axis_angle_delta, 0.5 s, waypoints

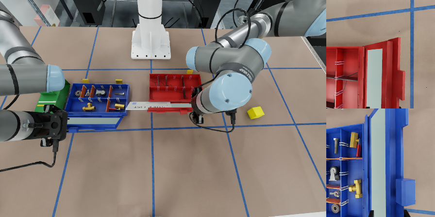R 619 -341 173, -31 1 -95, 95 -3 -31, 45. L 561 175 170, -31 1 -95, 95 -2 -31, 42. Camera 803 7 704, -41 7 -91, 5 100 5

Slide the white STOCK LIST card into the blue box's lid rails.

right position: -3.3 0.1 1.5; rotation: -0.35 -0.93 0.03 1.5; gripper: 4.4
left position: -3.1 0.1 1.7; rotation: -0.01 -1.00 -0.01 0.8; gripper: 4.2
